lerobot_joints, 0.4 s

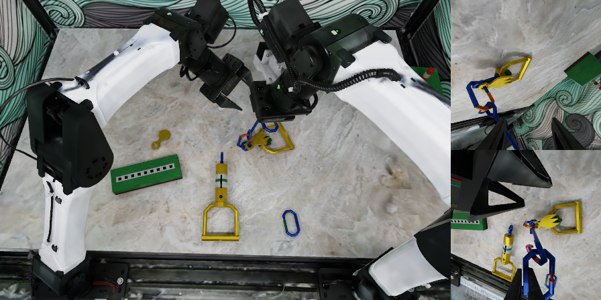R joints 33 99 96 -71 -10 20, 304 -78 204, 14 30 -94, 25 -93 -26, 6. L joints -31 131 121 -61 36 -76, 388 -43 146, -8 -65 -76, 64 -61 46, 49. Camera -2 -18 698, 42 3 -91, 2 -100 -2
{"right_j1.pos": 32.6, "right_j2.pos": 98.8, "right_j3.pos": 96.4, "right_j4.pos": -71.2, "right_j5.pos": -10.4, "right_j6.pos": 20.0, "right_grip.pos": 6, "left_j1.pos": -30.9, "left_j2.pos": 131.0, "left_j3.pos": 121.2, "left_j4.pos": -61.0, "left_j5.pos": 35.8, "left_j6.pos": -76.5, "left_grip.pos": 53}

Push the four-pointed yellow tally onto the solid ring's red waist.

{"right_j1.pos": 32.5, "right_j2.pos": 98.7, "right_j3.pos": 96.2, "right_j4.pos": -70.7, "right_j5.pos": -10.4, "right_j6.pos": 20.0, "right_grip.pos": 0, "left_j1.pos": -27.2, "left_j2.pos": 125.2, "left_j3.pos": 117.7, "left_j4.pos": -65.3, "left_j5.pos": 36.4, "left_j6.pos": -72.6, "left_grip.pos": 61}
